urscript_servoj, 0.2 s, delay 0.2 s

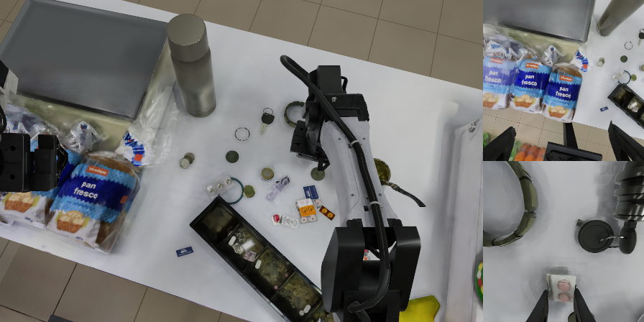R joints 18 148 130 -64 2 15, 506 -51 15, 15 2 -99, 5 -100 -1, 23. L joints 28 79 98 -85 7 12, 254 323 309, 42 9 -90, 25 -97 2, 92. Camera 153 -4 782, 35 11 -93, 30 -96 0
servoj([0.3108, 2.5788, 2.2674, -1.1176, 0.0396, 0.2639]) # right
rq_move(191) # right
servoj([0.4844, 1.3712, 1.7107, -1.4890, 0.1214, 0.2079]) # left
rq_move(0) # left

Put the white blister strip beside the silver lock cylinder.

servoj([0.2931, 2.5759, 2.2767, -1.0982, 0.0636, 0.2839]) # right
rq_move(201) # right
